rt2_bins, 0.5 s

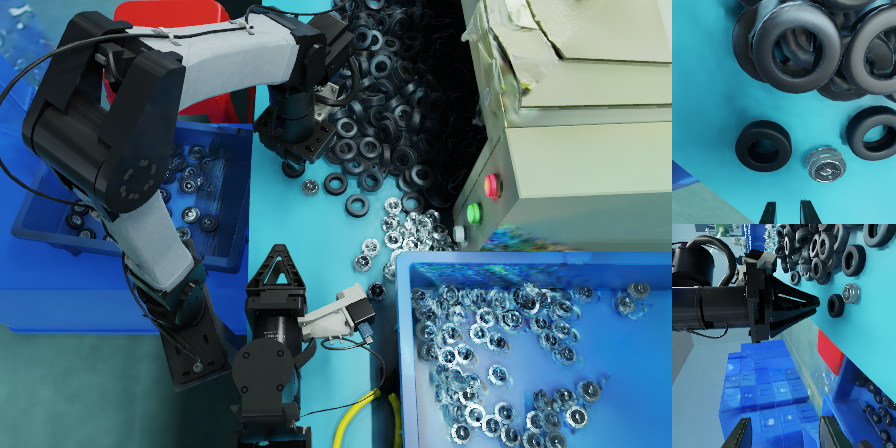R 153 208 132, 34 92 -20, -8 -18 -98, 39. L 231 379 57, -4 -3 -100, 59 -81 0, 14. Camera 142 -8 744, 14 36 -92, 93 -37 0

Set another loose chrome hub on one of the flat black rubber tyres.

0 128 128 128 128 128 128 145 130 123 127 127 126 56 208
